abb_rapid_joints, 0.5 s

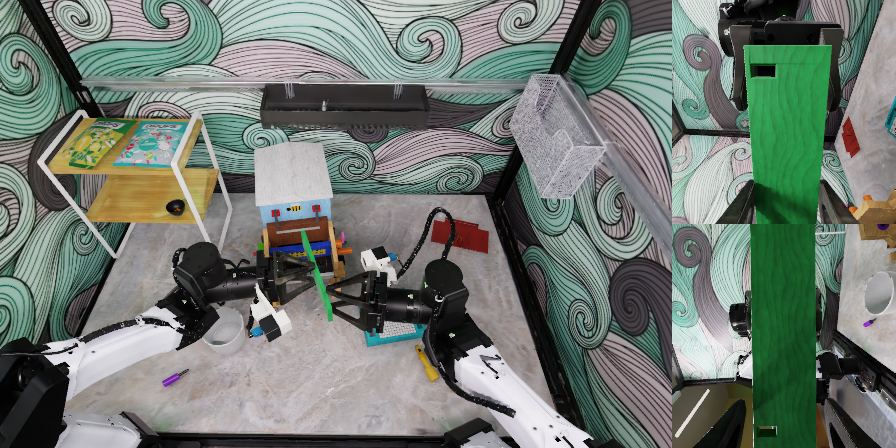R joints 23 60 33 23 -62 89, 206 -59 295, 11 99 -3, -3 -3 -100, 56. L joints -32 80 42 39 48 87, 259 -13 291, 15 -99 1, -3 -2 -100, 44. Camera -124 -68 885, 65 1 -76, 1 -100 0
T_ROB_R: MoveAbsJ [22.6,60.0,33.3,22.6,-61.6,89.0], vmax, fine, tool0;
T_ROB_R: g_MoveTo 55.8;
T_ROB_L: MoveAbsJ [-31.7,80.1,42.0,39.1,48.3,86.8], vmax, fine, tool0;
T_ROB_L: g_MoveTo 44.3;

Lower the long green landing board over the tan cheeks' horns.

T_ROB_R: MoveAbsJ [15.8,56.2,32.1,19.1,-68.4,87.6], vmax, fine, tool0;
T_ROB_R: g_MoveTo 56.6;
T_ROB_L: g_MoveTo 0.0;
